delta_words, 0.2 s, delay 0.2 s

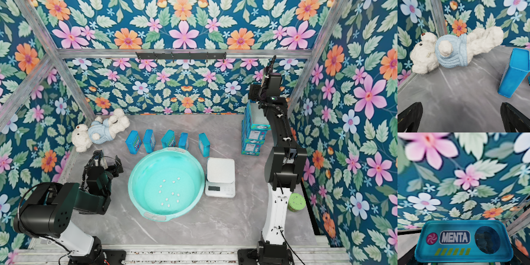R 291 629 763, 8 45 89, 100 0 -9, 79. L -415 800 487, -29 24 93, 96 6 28, 94. Camera 905, 0 78 63, 100 0 0

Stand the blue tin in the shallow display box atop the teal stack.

R up 4 near 1 tipaway 0 close 10 L right 0
